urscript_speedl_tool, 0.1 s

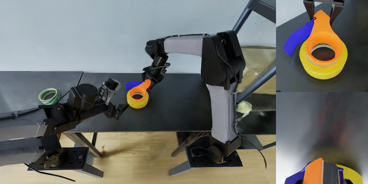R 65 506 455, -28 95 -10, 68 12 -73, 45. L -73 440 307, 62 46 64, 71 2 -70, 91. Camera 551, 1 78 62, 100 -2 0

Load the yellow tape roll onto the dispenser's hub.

speedl(in_tool([0.005, -0.001, 0.008, -0.02, -0.02, 0.03]), a=5) # right
rq_move(255) # right
speedl(in_tool([0.000, 0.000, 0.000, 0.00, 0.00, 0.00]), a=5) # left
rq_move(0) # left
